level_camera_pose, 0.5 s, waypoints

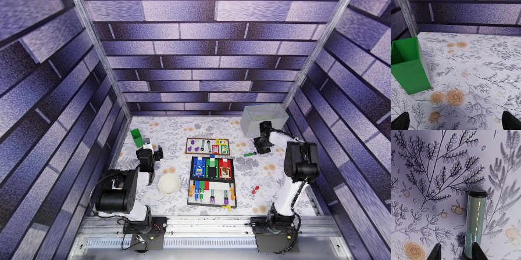R 402 849 557, 8 96 28, 24 26 -94, 31. L -263 785 522, -18 34 92, 98 4 17, 94. Camera 886, 0 76 65, 100 0 0
R600712389508596528524526406031 L434696381482534592598504517094

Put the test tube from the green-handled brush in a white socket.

R602717386540591507520498402031
